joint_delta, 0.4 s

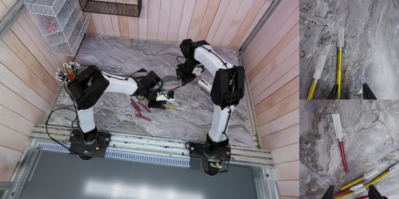R joints 23 116 99 -74 -8 84, 347 -139 100, -7 13 -99, -88 -47 0, 41. L joints -48 105 56 -10 31 37, 211 -56 48, -7 -68 -73, -100 8 2, 31. Camera -192 -1 850, 47 3 -88, 11 -99 2

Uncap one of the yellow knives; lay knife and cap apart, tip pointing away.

R500500500500500500499 L502526506530498497500
